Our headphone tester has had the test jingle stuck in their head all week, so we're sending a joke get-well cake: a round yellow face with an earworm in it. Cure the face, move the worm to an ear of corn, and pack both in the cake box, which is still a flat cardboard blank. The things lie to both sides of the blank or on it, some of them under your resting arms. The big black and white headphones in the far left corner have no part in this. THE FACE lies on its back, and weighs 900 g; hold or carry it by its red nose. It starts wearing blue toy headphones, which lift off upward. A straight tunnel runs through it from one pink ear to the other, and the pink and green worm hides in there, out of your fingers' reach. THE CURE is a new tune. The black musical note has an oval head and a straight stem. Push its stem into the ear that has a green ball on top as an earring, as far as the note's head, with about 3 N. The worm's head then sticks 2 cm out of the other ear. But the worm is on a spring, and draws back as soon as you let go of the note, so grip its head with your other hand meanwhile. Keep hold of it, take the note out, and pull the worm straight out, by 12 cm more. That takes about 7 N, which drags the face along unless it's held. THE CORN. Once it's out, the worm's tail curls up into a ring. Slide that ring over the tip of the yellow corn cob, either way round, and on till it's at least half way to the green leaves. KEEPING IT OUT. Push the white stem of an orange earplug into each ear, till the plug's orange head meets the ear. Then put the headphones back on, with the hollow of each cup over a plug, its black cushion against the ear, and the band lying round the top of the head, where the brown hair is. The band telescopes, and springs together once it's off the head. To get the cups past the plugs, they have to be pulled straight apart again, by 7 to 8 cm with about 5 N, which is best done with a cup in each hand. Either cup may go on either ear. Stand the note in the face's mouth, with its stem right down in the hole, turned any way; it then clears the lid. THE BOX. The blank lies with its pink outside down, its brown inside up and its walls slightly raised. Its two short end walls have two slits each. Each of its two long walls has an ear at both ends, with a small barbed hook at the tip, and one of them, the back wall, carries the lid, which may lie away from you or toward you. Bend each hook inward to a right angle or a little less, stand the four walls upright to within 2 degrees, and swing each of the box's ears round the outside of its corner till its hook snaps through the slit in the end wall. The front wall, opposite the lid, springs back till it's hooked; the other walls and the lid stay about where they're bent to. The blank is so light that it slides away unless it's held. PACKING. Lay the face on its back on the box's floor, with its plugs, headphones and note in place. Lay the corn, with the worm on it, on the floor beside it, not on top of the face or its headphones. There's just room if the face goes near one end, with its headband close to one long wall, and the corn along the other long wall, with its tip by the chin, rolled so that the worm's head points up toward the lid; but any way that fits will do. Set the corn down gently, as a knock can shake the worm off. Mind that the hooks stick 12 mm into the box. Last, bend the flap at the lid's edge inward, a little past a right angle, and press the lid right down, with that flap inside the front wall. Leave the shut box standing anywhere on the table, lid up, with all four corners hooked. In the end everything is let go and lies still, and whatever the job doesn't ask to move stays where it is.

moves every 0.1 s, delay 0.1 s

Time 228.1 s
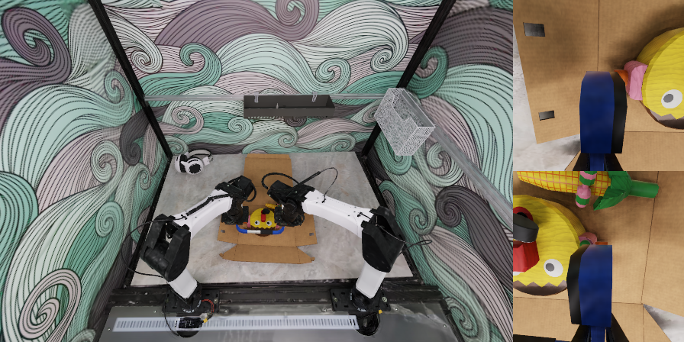C550 R531702347490599511599511494012 L482702351501599512600499501010

R527501498500495489490 L490503497
R526501498500496489490 L490503497
R526501498500496489490 L490503497
R526501498500496489490 L490503497
R526501498500495489490 L490503497
R526501498500496489490 L491503497
R526500498499496489490 L493502498
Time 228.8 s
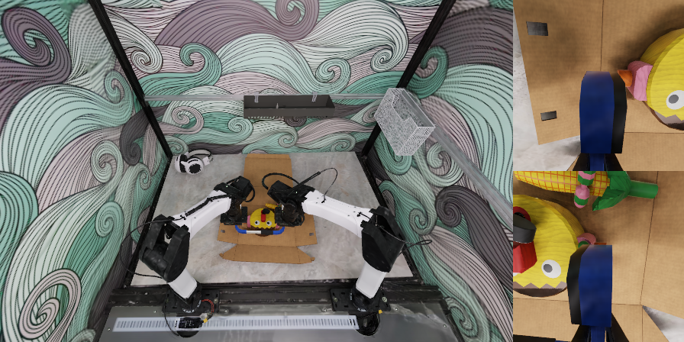C550 R531702348490599511599511494011 L480703351501599512600499502010

R526500498499496489490 L495502498
R526500498500496489490 L496502498
R526500498500496489490 L496502498
R526500498499496489490 L496502498
R526500498500496489490 L496502498
R526500498500496489490 L496502498
R526500498500496489490 L496501499
R525499499500496489490 L497501499
R525499499500496489490 L497501499
R524499498500496489490 L497501499
R523499498500497490490 L497501499
R523499498500497490490 L497501499
